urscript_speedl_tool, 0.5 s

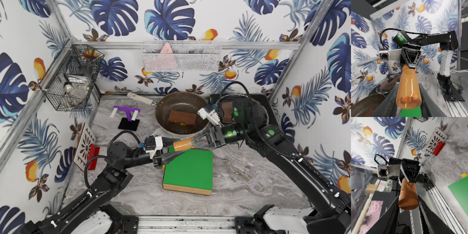R 65 521 307, -96 21 -18, 12 89 44, 34. L 17 533 302, 97 -19 17, 21 20 -96, 34. Camera 902, 1 78 62, 100 -1 0

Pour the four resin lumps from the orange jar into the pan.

speedl(in_tool([-0.001, 0.001, -0.002, -0.01, 0.00, -1.88]), a=5) # right
rq_move(255) # right
speedl(in_tool([0.000, -0.002, 0.000, 0.00, 0.00, 0.00]), a=5) # left
rq_move(255) # left
